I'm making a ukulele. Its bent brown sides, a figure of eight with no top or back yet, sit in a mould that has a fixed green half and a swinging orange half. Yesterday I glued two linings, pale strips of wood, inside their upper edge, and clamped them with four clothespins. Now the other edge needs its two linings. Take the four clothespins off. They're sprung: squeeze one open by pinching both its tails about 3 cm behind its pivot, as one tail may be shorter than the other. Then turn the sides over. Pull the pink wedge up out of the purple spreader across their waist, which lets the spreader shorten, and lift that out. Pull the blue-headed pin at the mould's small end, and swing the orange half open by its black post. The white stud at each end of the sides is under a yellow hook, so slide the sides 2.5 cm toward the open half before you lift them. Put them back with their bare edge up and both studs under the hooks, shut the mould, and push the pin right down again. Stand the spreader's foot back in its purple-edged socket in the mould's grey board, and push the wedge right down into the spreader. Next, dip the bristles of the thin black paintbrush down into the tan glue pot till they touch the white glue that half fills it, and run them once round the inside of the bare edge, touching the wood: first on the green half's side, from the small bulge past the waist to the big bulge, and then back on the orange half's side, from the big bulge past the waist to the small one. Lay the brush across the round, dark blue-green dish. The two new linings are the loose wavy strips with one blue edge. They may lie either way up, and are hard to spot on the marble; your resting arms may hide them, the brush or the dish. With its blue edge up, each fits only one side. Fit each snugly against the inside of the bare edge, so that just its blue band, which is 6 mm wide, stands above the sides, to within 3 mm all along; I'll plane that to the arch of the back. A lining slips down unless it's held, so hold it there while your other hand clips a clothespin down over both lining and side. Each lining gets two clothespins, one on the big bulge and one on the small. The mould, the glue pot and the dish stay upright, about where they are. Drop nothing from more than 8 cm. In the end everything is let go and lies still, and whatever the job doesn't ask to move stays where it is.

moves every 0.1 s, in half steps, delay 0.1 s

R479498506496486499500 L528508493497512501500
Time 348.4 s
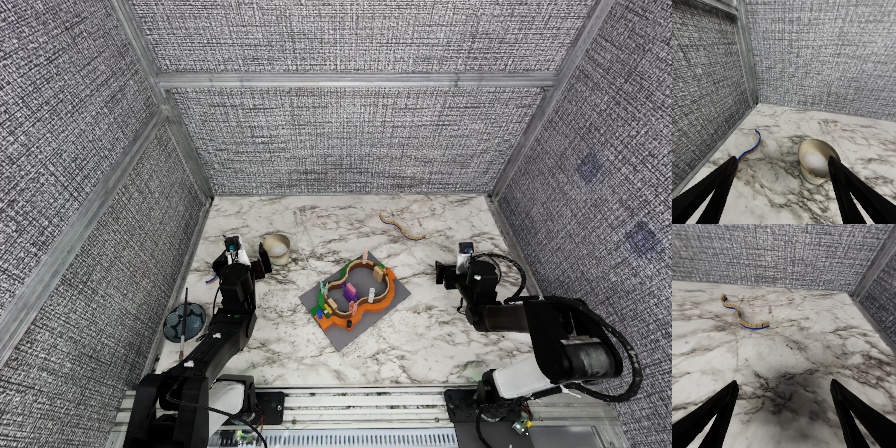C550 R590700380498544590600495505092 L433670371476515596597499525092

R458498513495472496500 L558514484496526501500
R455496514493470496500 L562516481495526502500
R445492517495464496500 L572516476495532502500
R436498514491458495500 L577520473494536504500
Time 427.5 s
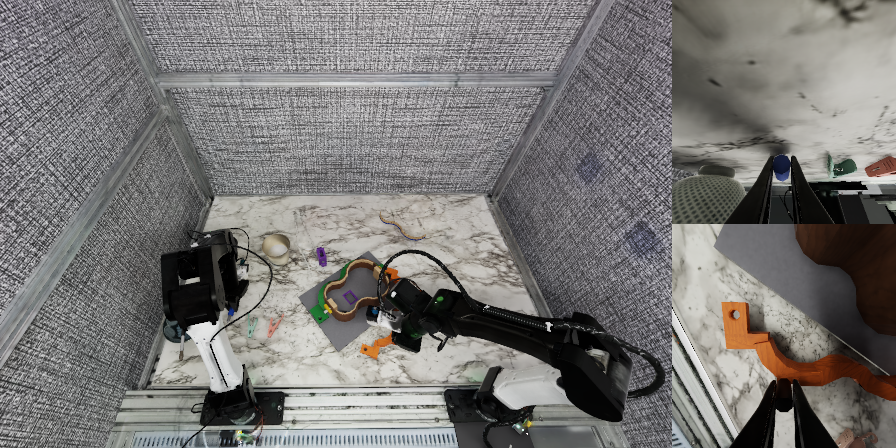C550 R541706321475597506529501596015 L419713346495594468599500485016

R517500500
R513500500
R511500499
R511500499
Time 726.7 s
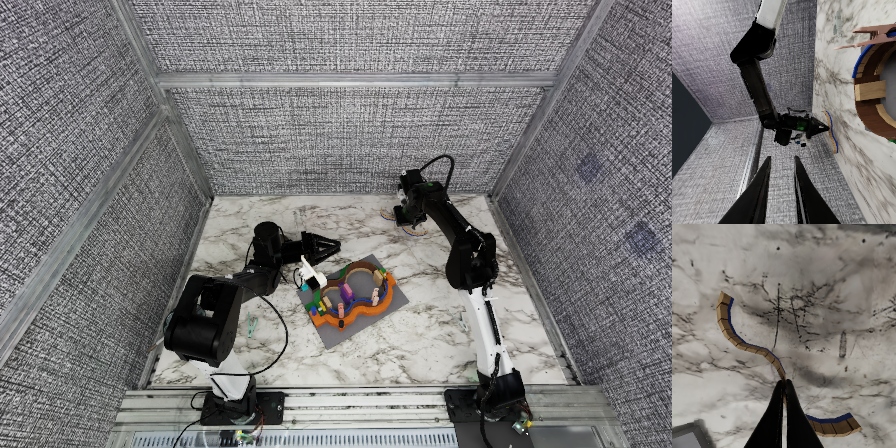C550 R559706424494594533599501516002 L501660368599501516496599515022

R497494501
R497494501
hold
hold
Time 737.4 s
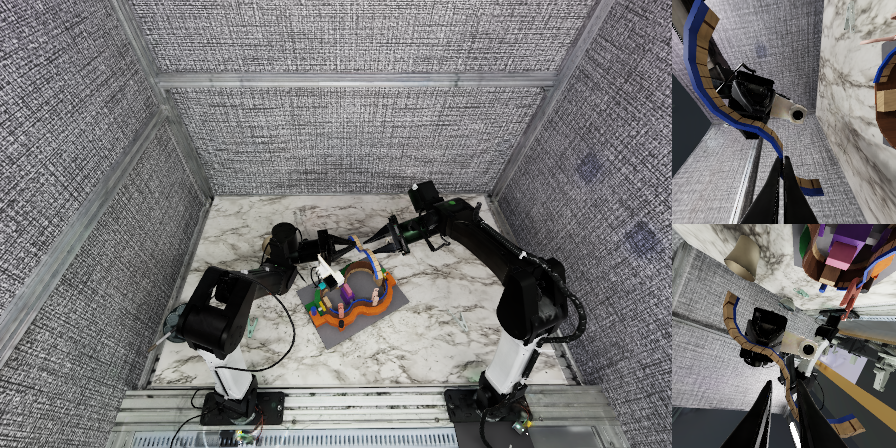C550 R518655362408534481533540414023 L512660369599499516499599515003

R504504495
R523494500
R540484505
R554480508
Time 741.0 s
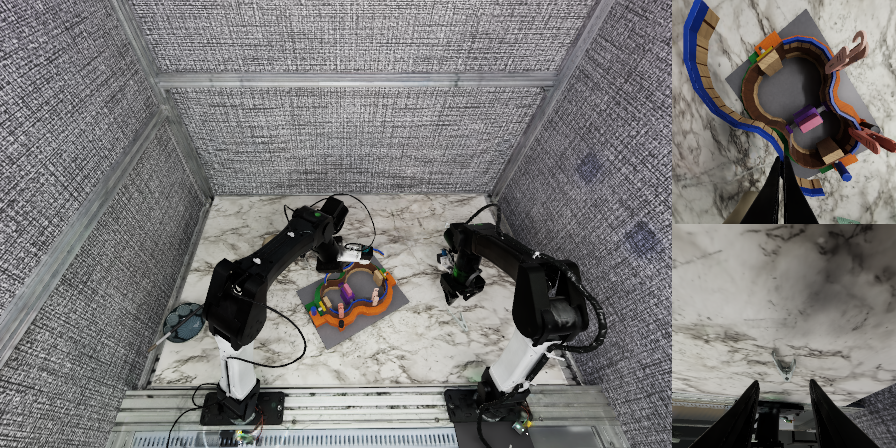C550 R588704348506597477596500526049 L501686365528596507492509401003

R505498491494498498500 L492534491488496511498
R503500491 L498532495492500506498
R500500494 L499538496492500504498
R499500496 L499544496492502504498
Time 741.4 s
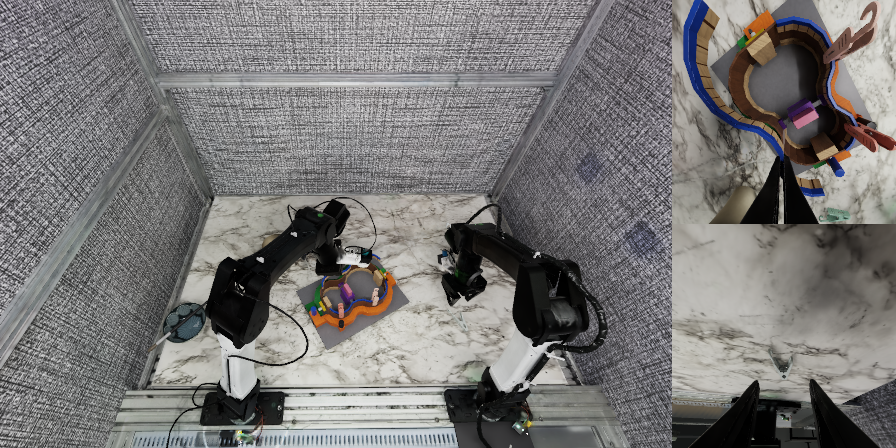C550 R589704347507597475596500528049 L500688364525597505493507400003

L501542496492502504498
L503534499495502502498
L504528501495502502498
L503526499495502502498
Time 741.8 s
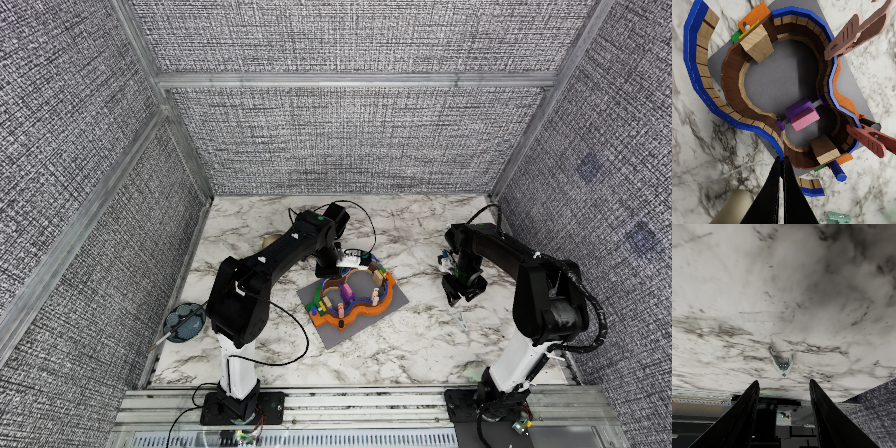C550 R589703346507596474596500528049 L499690364525597505493507400003

L503524499493502502498
L503524497493502502498
L501524496492502504498
L501520496493502502498
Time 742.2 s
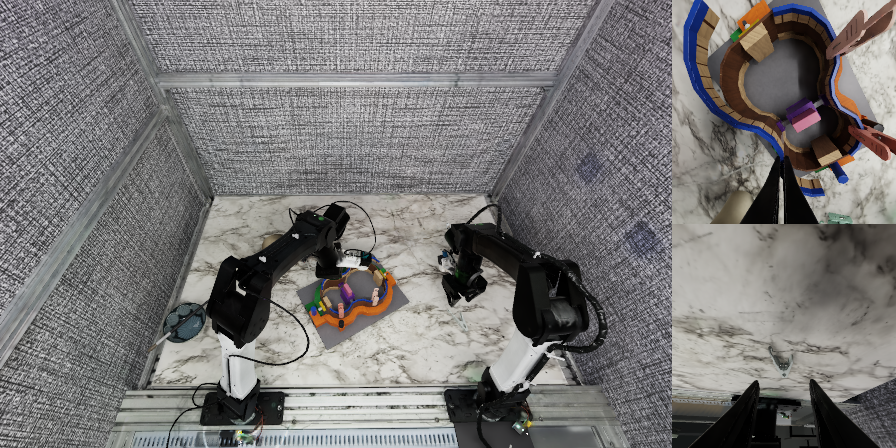C550 R589703346507596474596500528049 L499692364524597504493506400003

L503512497
L503502499
hold
hold
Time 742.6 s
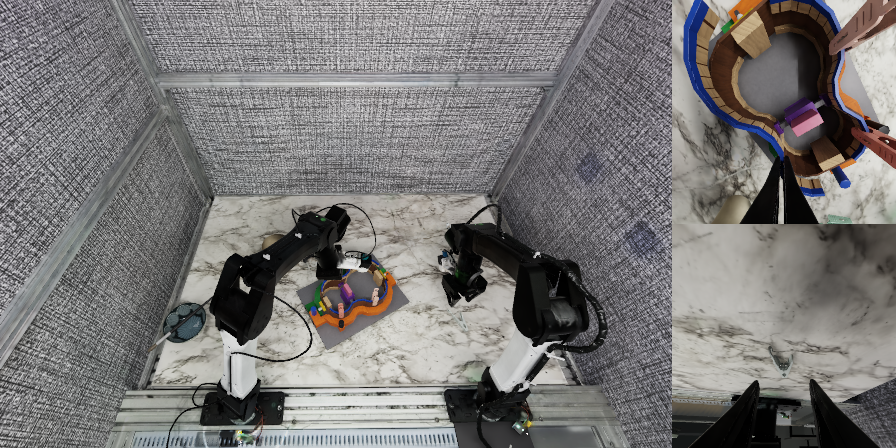C550 R589703346507596474596500528049 L499693364523597502493504400003

hold
hold
hold
hold
hold
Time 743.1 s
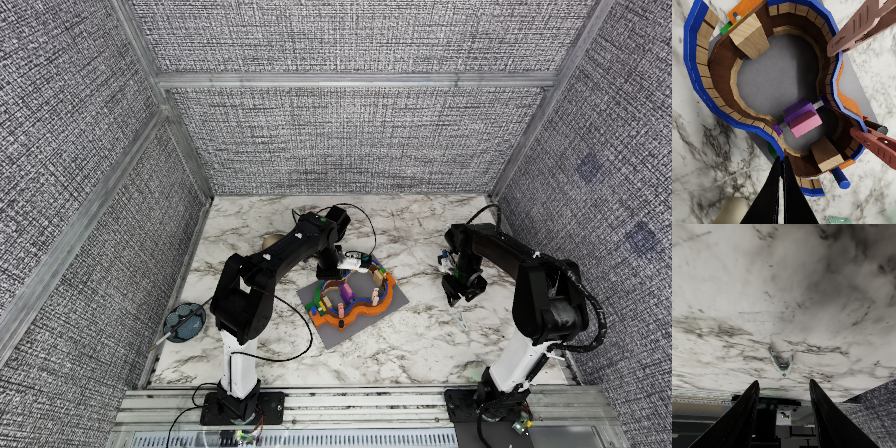C550 R589704346507596474596500528049 L500694364524597502493503400003

hold
hold
hold
hold
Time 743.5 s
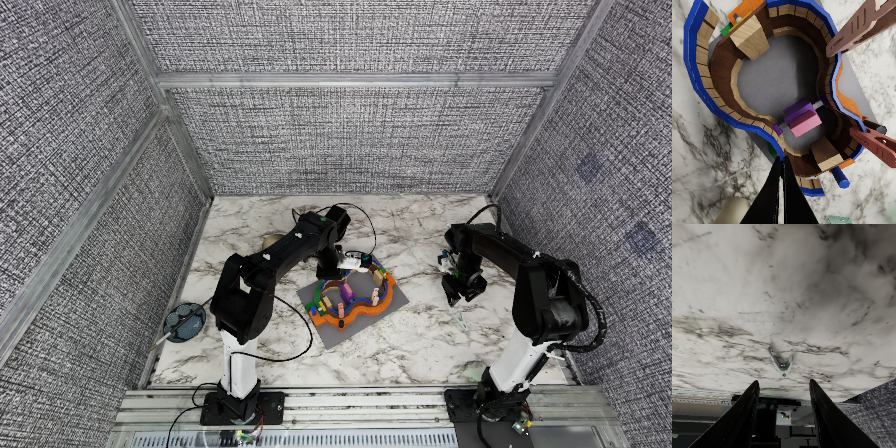C550 R589703346507596474596500528049 L500693364524597502493504400003

hold
R501528490499496502500
R503556480499492502500
R505566474499492502500
R505566474500492500500
R504558489504494501500
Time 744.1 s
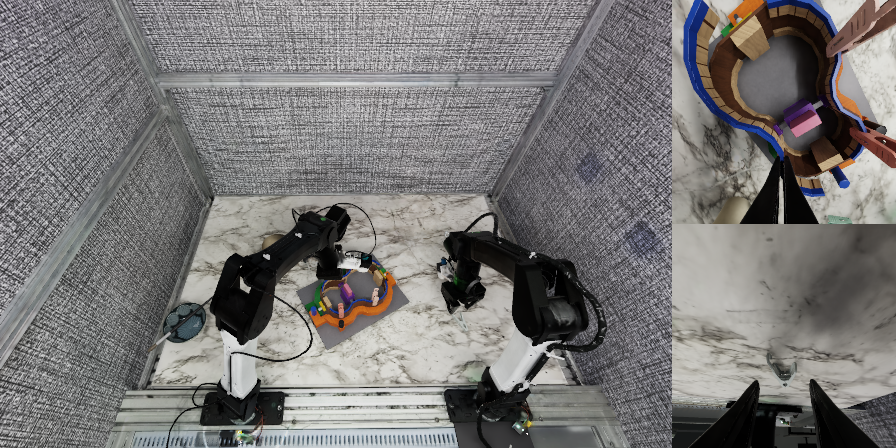C550 R590711342508596472596501529049 L500693364524597502493504400003

R503542497506494502500
R503528499504496501500
R502514501
R501510496
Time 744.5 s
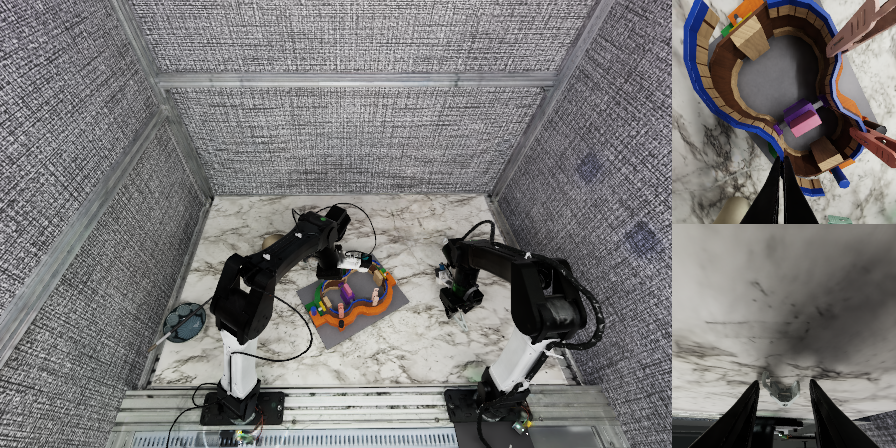C550 R590715343508596475595500530049 L500693364524597502493504400003

R503508492
R501508490
R501506490
R502504494500498500460
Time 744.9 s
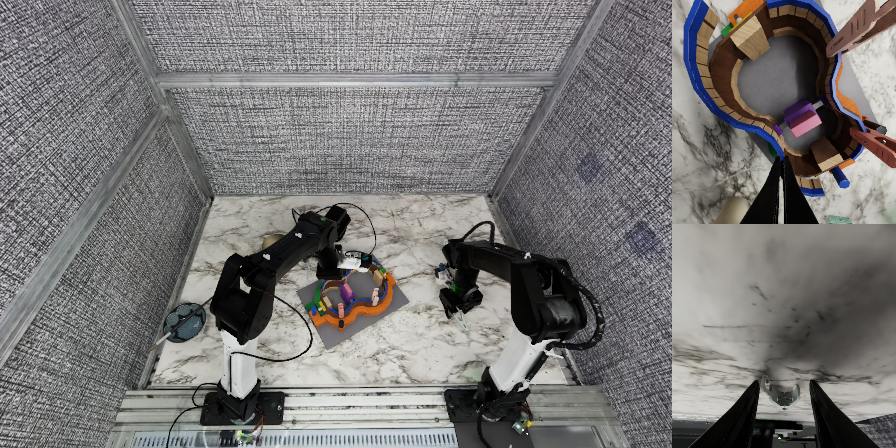C550 R590716342508596475595501531049 L500693364524597502493504400003

R501502498500498500460
R501502498500498500468
R500502500500500500487
R500502500500500500489
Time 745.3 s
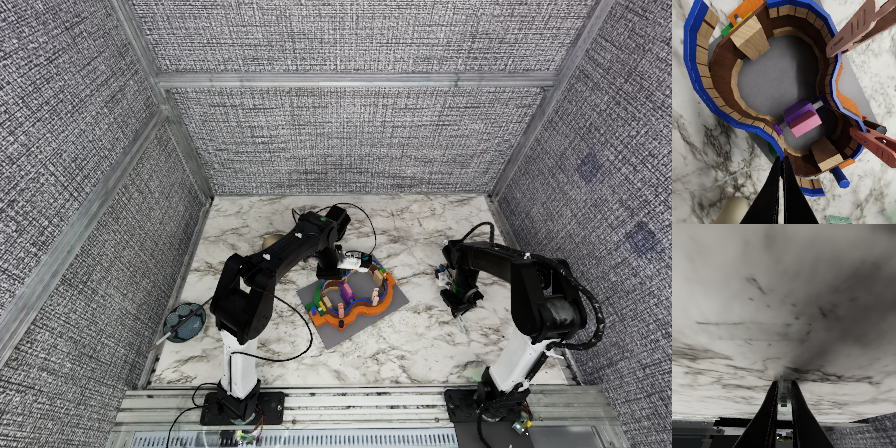C550 R590716342509596475595500532011 L500693364524597502493504400003

R498502499500500500489
R498502499500500500489
R498466499
R500430500
R500432500
R499440504
R500462500
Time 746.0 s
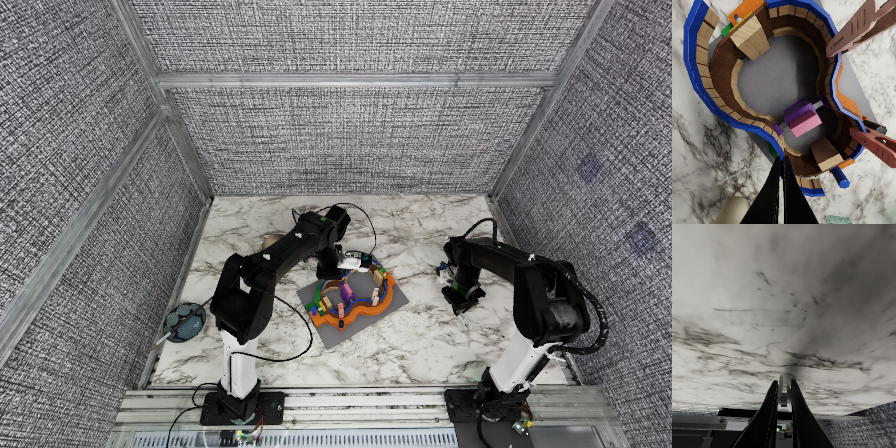C550 R590711342508597475595500532011 L500693364524597502493504400003

R499476496
R500478500
R499478502
R499480504
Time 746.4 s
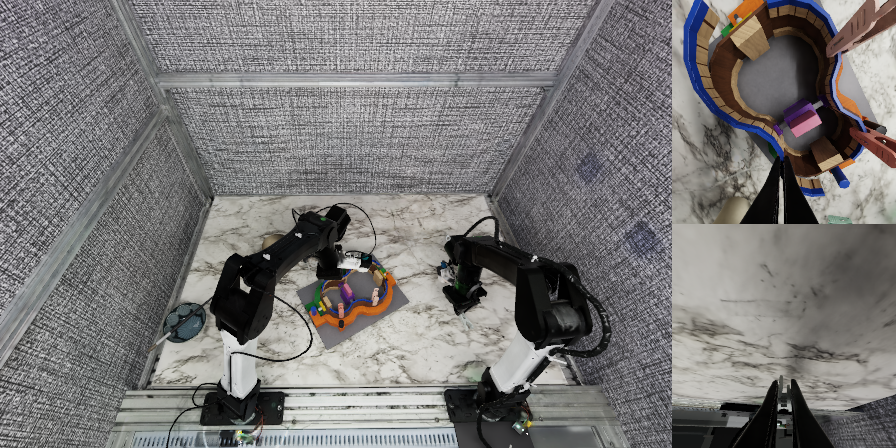C550 R590709341508596473595500532011 L500693364524597502493504400003

R501486504
R499492502
hold
hold
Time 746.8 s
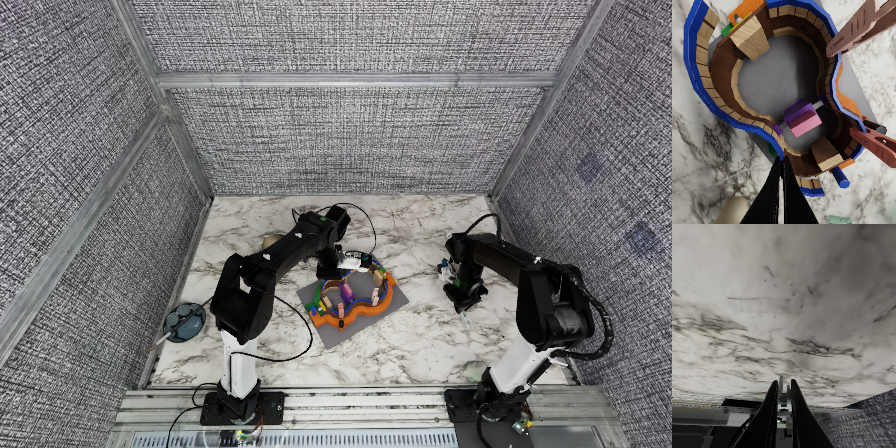C550 R590708341508596474595500532011 L500693364524597502493504400003

hold
hold
R485498514504492514490
R470496526505482527490
R458494536508472539490
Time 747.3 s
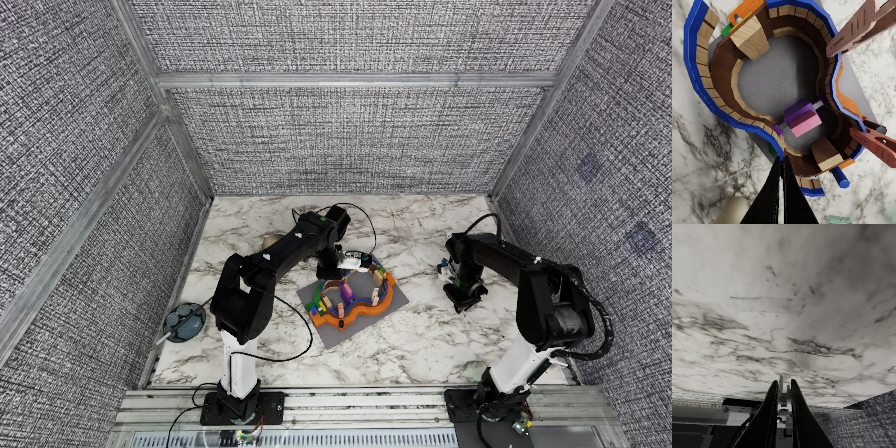C550 R589707342505597475594504534011 L500693364524597502493504400003

R452496541510468546490
R450500540510466546490
R448502539510464546490
R448504541512462546490
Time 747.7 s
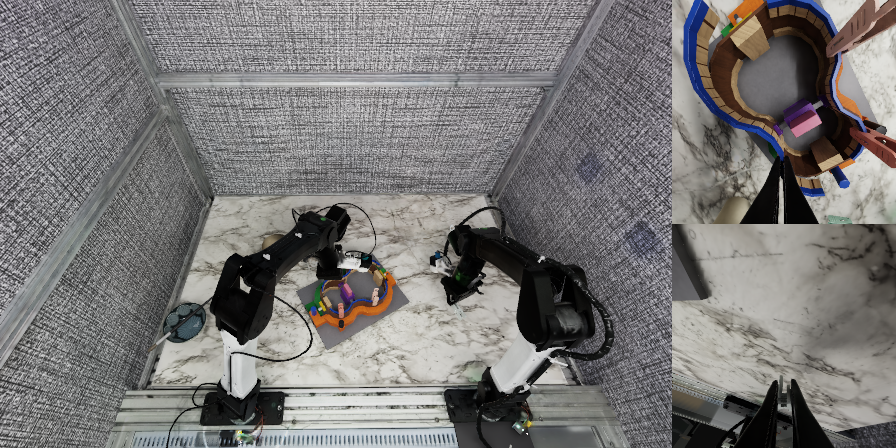C550 R583704348489597480585519549011 L500693364524597502493504400003

R448504541515462548490
R447502543517464548490
R447500543520464547490
R448498548522464546490
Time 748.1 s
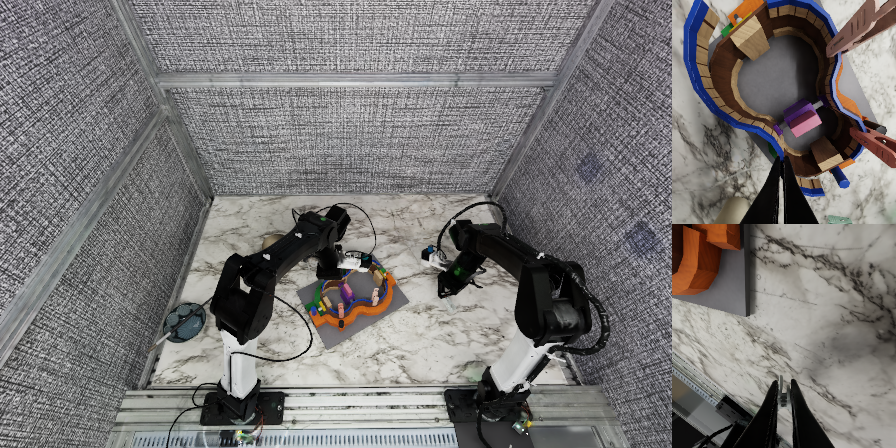C550 R576703353472595484570531564011 L500693364524597502493504400003

R448498546524464546490
R448496546526464547490
R450494546527464545490
R450492546529466544490
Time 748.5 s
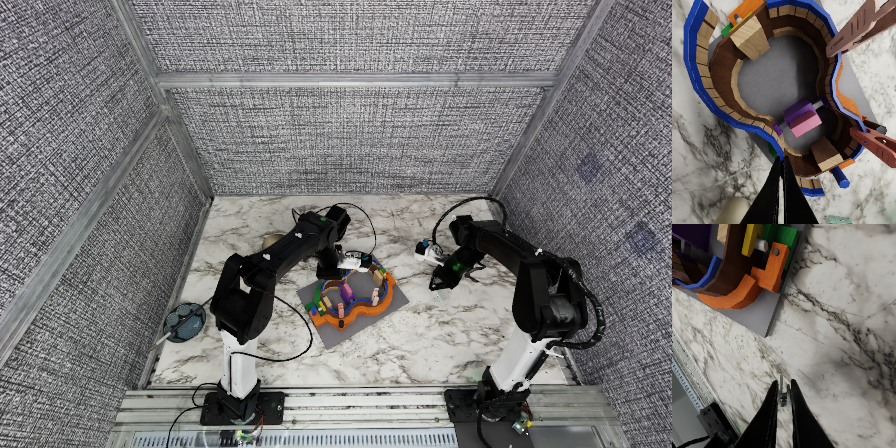C550 R570701358457589488551535579011 L500693364524597502493504400003

R450490548531466545490
R453488545533466545490
R455488546533468545490
R455486546536468544490
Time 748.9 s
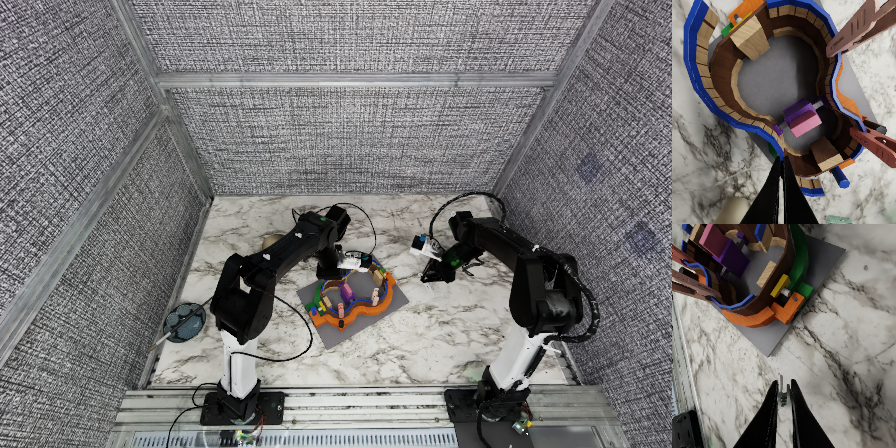C550 R564698364443582493531530590011 L500693364524597502493504400003

R455484546538470543490
R465490534529478533490
R470492532528480531490
R473494531524482529490
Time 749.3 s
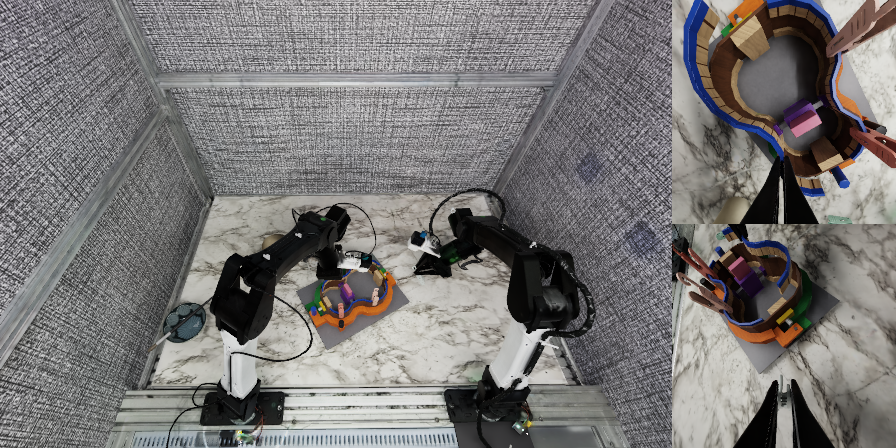C550 R559695368432573496515519597011 L500693364524597502493504400003

R472494533524482529490
R478498526518488523490
R481498523516490520490
R482498521516490520490
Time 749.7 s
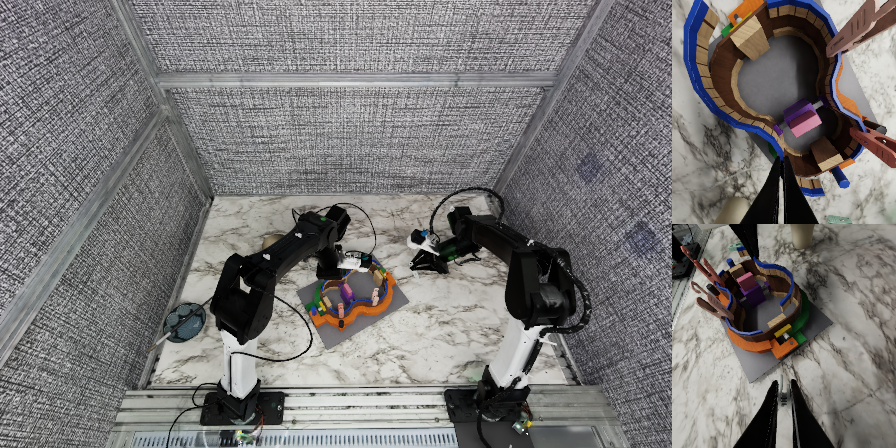C550 R556694371426568498507511599011 L500693364524597502493504400003

R482498521516490520490
R481498523516490520490
R481500523516490520490
R485502520512492519490
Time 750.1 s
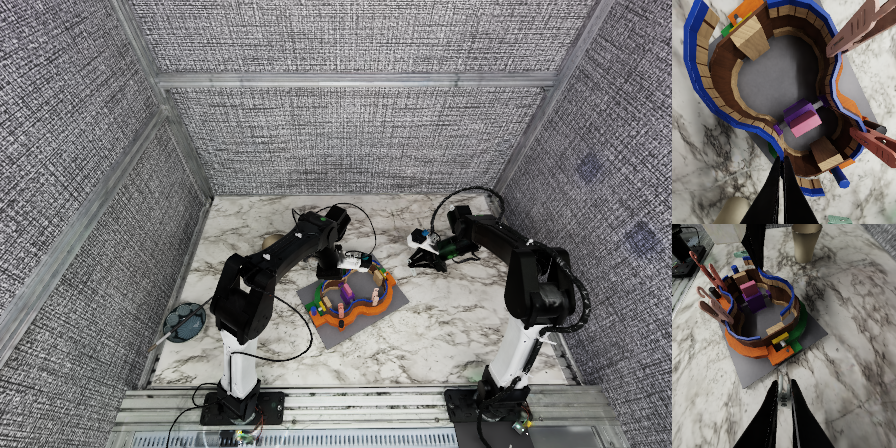C550 R554692373422563499502504600011 L500693364524597502493504400003

R488506515507494515490
R492508512504496512490
R494508513503498510490
R494508511501500509490
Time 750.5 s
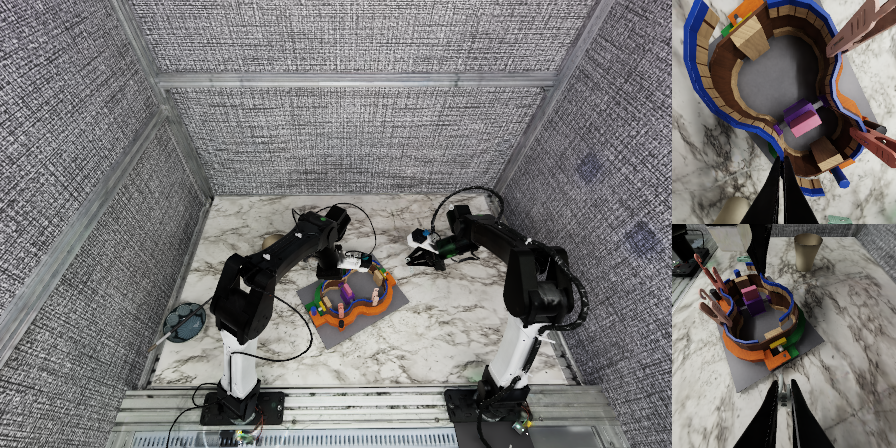C550 R554692374421561499499500600011 L500693364524597502493504400003

R496510511499500508490
R497508509500500506490
R498506506
hold
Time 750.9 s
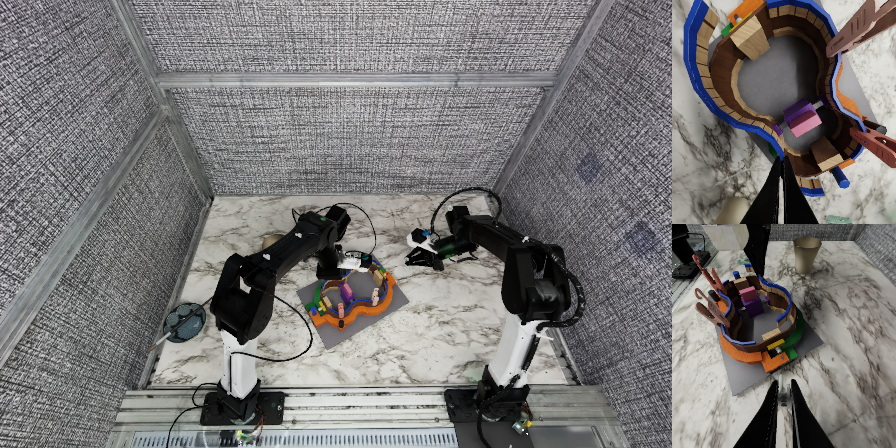C550 R553693375419558499499501600011 L500693364524597502493504400003

hold
hold
hold
hold
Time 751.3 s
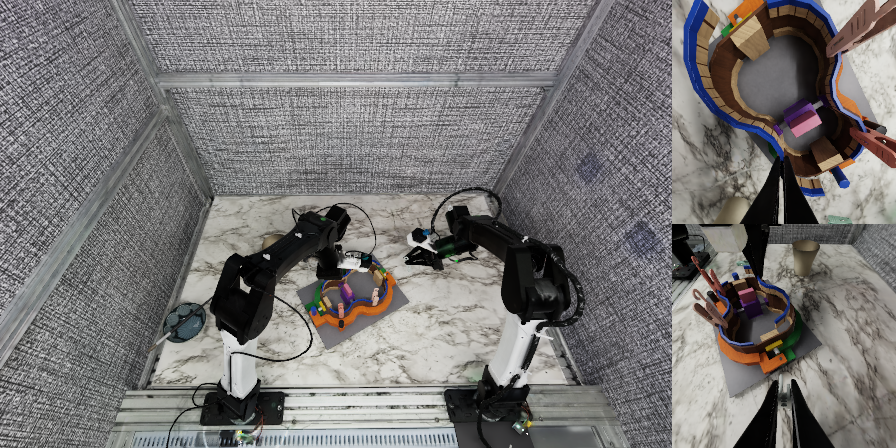C550 R553693375418558500499500600011 L500693364524597502493504400003

L503508497503500499498
L504516495503502497498
L504522495
L503522492503502497498
L504518495504502495498
L504518495504502493498
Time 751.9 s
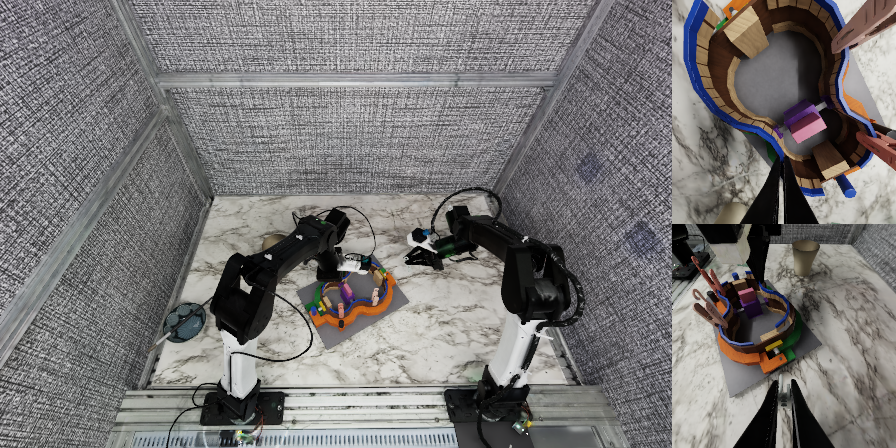C550 R553693375418558500499500600011 L500697364524597502493504400003

L504508495504502493498
L503500497504502493498
L501494496
L498492493503498497498
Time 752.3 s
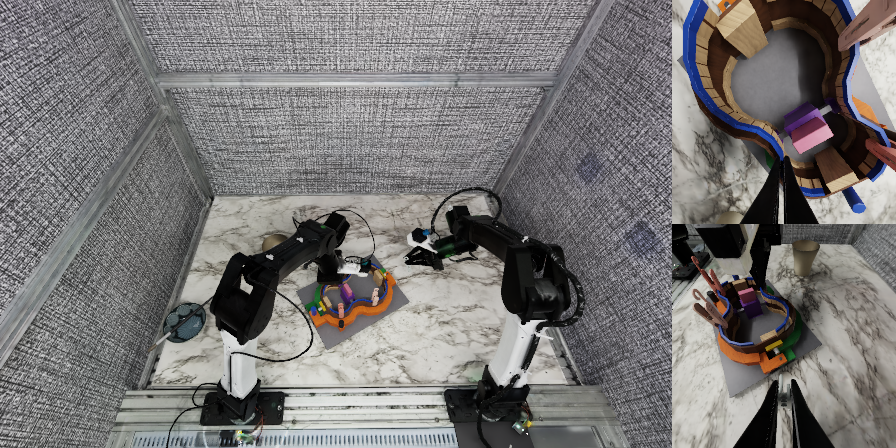C550 R553693375418558500499500600011 L500699364526596503493505400003

L495492490501494498498
L491492489501490498498
L489492490501486498498
L490492492501484498498
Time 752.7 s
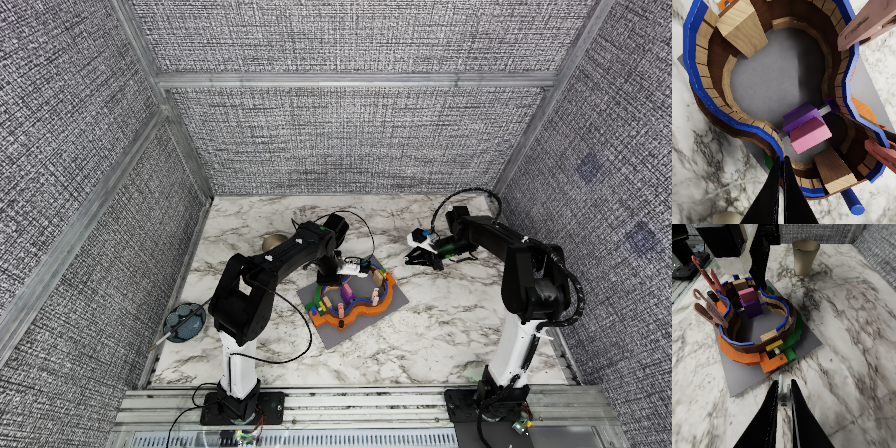C550 R553693375418558499499500600011 L500700363527596504495505400003

L490490492500484500498
L491490495500484500498
L489490494500484500498
L489492494500486500498
